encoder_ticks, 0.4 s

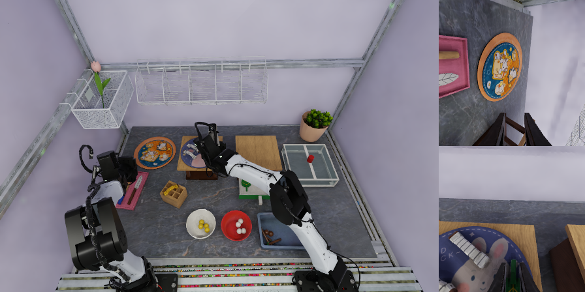R joints 46 138 120 -21 40 25, 512 73 155, 87 -1 -49, 0 -100 3, 15. L joints 21 92 51 6 18 -79, 433 415 141, 84 0 -55, 55 1 84, 22. Camera -113 52 887, 64 0 -77, -2 -100 -1
2574,3613,3414,1808,2501,2334,15,2290,3090,2628,2113,2254,1151,22

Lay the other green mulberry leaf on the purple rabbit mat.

2582,3582,3488,1700,2506,2345,15,2290,3090,2628,2113,2254,1151,22
